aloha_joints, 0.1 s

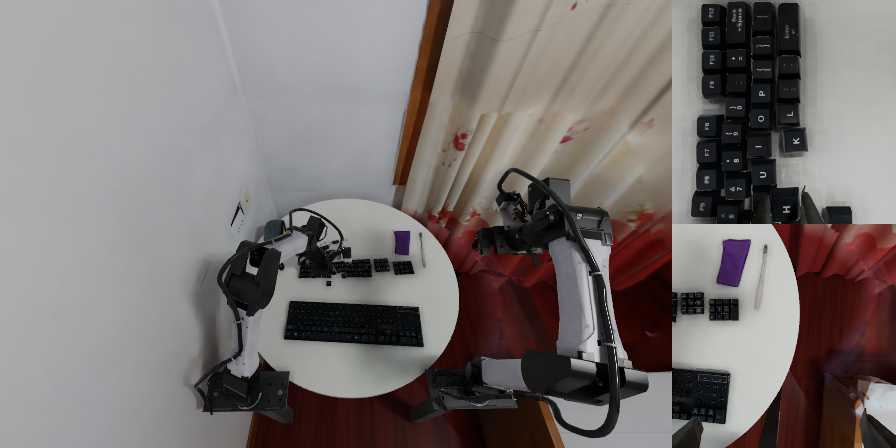R joints -12 77 99 -85 -7 -12, 275 -347 319, 46 2 -89, 3 -100 -1, 92. L joints -22 122 84 -40 28 65, 379 73 37, 1 -50 -87, -100 0 -1, 16. Camera -127 53 883, 65 1 -76, -1 -100 -2
[-0.386, 2.125, 1.463, -0.694, 0.490, 1.139, 0.17, -0.214, 1.350, 1.721, -1.479, -0.114, -0.209, 1.00]

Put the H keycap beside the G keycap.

[-0.387, 2.153, 1.464, -0.691, 0.488, 1.138, 0.13, -0.214, 1.350, 1.721, -1.479, -0.114, -0.209, 1.00]
